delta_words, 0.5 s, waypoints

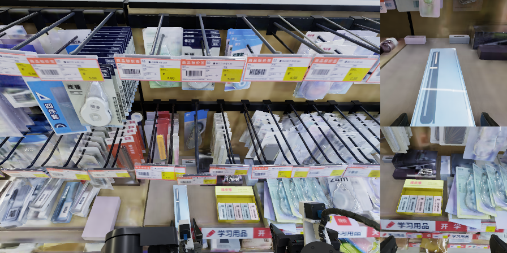R 259 522 182, -3 54 84, 100 -2 4, 93. L -12 718 262, -11 13 99, 99 1 11, 72. Camera 737, 1 70 72, 100 -2 0

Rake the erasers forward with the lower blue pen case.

R right 0 L left 2 tipleft 1 open 1
